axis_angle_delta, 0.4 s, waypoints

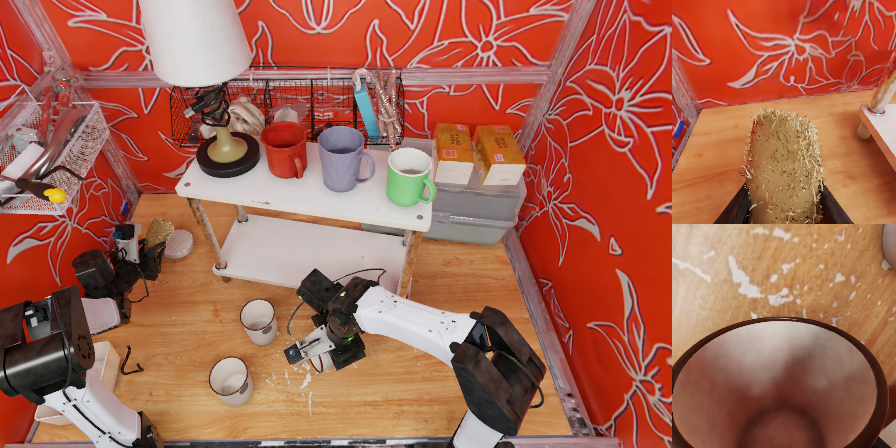R 213 -48 73, 11 14 -98, 88 44 16, 73. L 456 399 123, 96 -19 -23, -20 -98 -2, 42. Camera -126 -55 882, 64 0 -76, -1 -100 -1

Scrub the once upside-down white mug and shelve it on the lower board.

right position: 1.5 0.9 3.8; rotation: 0.77 -0.63 -0.11 18.4; gripper: 6.3
left position: -5.3 -3.4 4.2; rotation: 0.11 0.75 -0.66 10.5; gripper: 3.2
